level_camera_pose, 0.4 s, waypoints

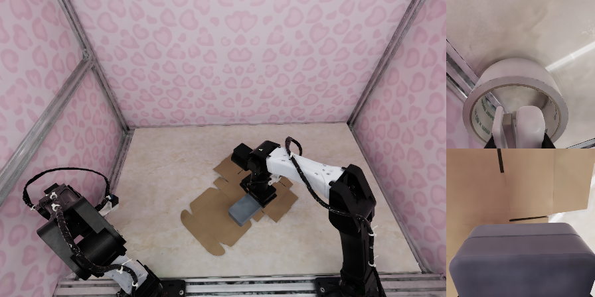R 106 766 409, 2 100 -2, 64 -3 -77, 69. L -438 797 297, 1 100 0, 87 -1 -49, 32. Camera 866, -1 76 64, 100 2 0
R526691352502600498564497423069 L390699324501600500587499451032

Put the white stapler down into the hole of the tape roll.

R526691352502600498564497423028 L390700325501600500587499451000
